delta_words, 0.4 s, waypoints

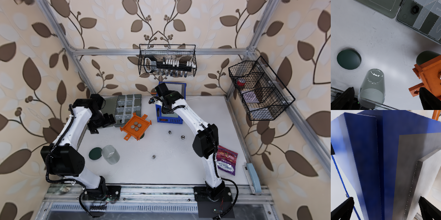R 21 676 609, 11 73 67, 9 -68 73, 94. L -363 712 439, -1 99 11, 86 -5 50, 94. Camera 895, -1 78 63, 100 2 0

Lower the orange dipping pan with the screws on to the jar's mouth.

R down 5 near 5 tipnear 1 ccw 1 open 1 L right 39 down 1 away 31 tipaway 3 cw 24 tipleft 1 open 1
